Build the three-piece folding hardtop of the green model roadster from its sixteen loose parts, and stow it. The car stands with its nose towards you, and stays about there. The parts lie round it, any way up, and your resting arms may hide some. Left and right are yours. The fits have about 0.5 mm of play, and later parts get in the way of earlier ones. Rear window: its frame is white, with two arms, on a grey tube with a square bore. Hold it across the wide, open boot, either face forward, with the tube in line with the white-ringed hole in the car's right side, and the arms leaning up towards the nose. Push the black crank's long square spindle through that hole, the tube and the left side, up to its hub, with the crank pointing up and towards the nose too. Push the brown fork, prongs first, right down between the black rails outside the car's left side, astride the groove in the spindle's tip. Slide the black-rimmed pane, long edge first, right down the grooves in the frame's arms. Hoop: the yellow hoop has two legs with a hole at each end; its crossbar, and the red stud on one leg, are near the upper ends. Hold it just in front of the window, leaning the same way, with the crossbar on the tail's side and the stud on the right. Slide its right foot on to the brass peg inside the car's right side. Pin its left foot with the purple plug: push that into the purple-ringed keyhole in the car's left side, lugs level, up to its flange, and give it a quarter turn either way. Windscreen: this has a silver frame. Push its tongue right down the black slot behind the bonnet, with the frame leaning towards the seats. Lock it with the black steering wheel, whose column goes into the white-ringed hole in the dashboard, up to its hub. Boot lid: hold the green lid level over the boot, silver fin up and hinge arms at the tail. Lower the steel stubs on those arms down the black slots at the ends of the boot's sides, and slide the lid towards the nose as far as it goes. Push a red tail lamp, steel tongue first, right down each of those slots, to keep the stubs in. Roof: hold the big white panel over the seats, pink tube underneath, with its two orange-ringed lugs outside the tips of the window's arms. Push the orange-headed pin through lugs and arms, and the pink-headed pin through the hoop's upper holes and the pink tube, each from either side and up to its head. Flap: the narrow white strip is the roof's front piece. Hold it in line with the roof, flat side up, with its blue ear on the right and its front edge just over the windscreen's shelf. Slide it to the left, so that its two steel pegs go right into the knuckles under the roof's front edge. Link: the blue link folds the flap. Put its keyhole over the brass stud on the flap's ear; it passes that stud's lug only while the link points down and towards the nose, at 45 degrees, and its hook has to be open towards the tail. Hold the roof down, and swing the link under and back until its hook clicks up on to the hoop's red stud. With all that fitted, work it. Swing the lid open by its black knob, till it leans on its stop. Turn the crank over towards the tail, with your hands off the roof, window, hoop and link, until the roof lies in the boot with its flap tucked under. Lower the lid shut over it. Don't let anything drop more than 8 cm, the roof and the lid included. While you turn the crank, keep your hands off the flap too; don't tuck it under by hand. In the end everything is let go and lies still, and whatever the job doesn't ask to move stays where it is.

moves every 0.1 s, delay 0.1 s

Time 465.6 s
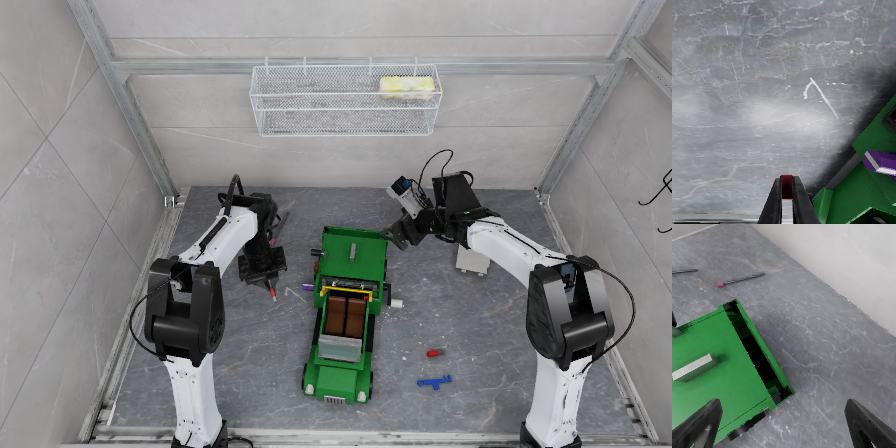C550 R532686411440560552566501575090 L461700375509599494597492521009

R492492508504500503500 L516466556533511504491
R492492507504500503500 L519463558534511504491
R492492507504500503500 L521461559535510504491
R493493506503500503500 L523459560536510504491
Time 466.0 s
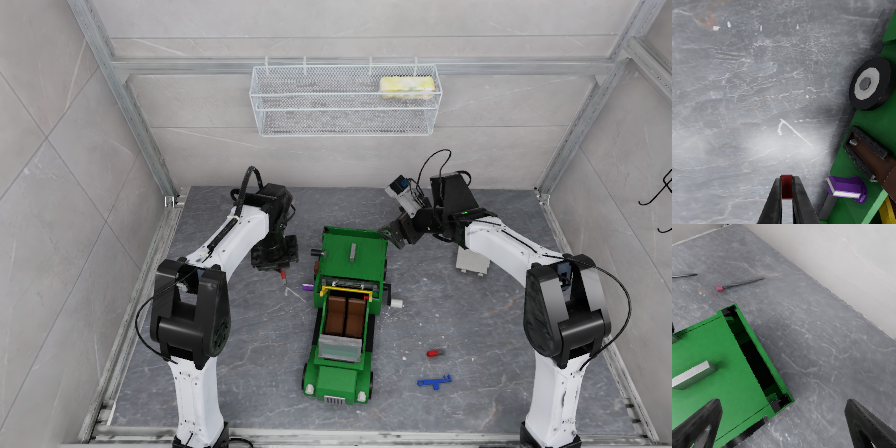C550 R532685411439559553566501575090 L467698386506599515599493509009

R493494506503499502500 L525457560537509503491
R493495505503499502500 L526455559537508502491
R493494505503499502500 L528455557537507502491
R493495505503499502500 L528456554537506501491
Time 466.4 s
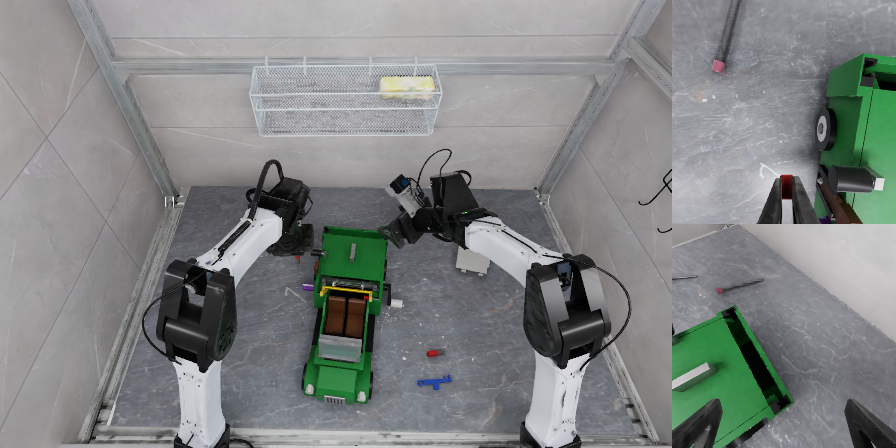C550 R532685412439559553566501575090 L476694398506592539600494497009

R493495505503499502500 L519463542529504501491
R493495505503499502500 L518466537528503500491
R493495505503499502500 L516465535527503500491
R493495505503499502500 L518467534527503500491
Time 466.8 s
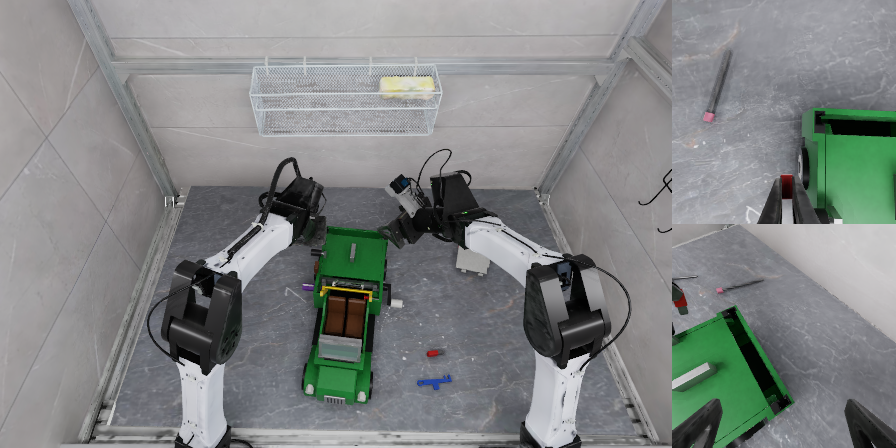C550 R532685412439559553566501575090 L482692406507583555600497492009

R494496505 L515466528523502500491
R495497504 L513466527522501499491
R497498502 L511470525520500499491
R499499501 L510473523519500499491
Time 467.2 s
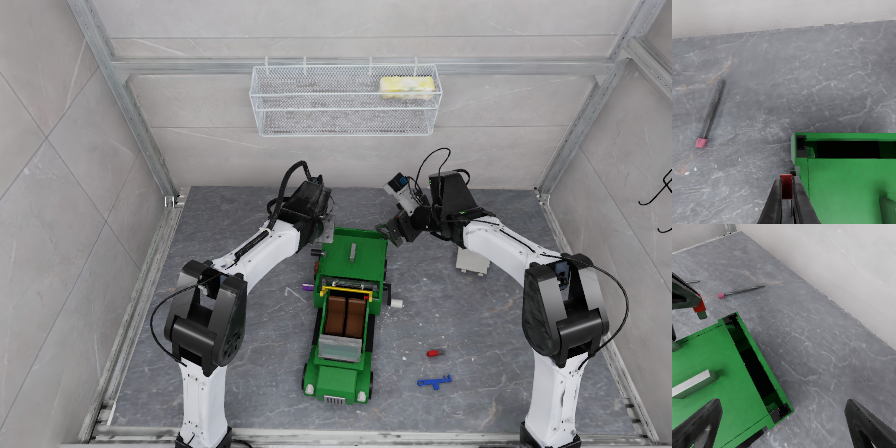C550 R530684413438557554566500576090 L486690410509576565599498489009

L511474521518501499491
L508476519516500499491
L507479518514500499491
L506481517514500499491
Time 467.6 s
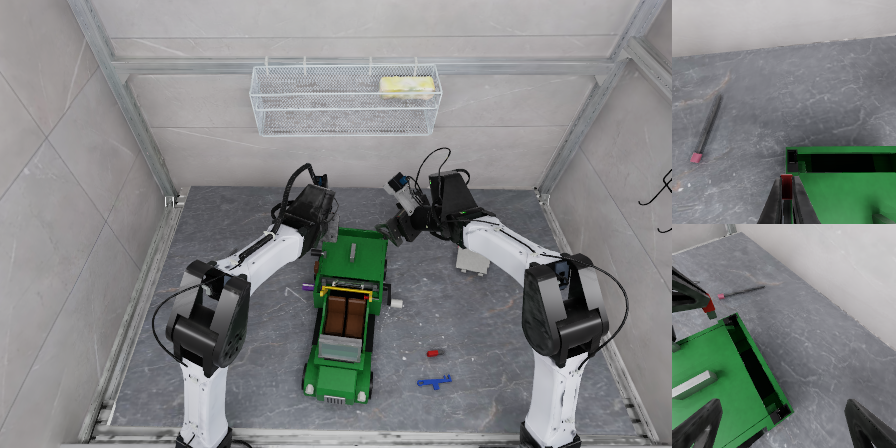C550 R530684413438557554565500576090 L489689412510571570599498487009

L507485517514500499491
L507487515513500499491
L506485515512500499491
L504483515511499499491
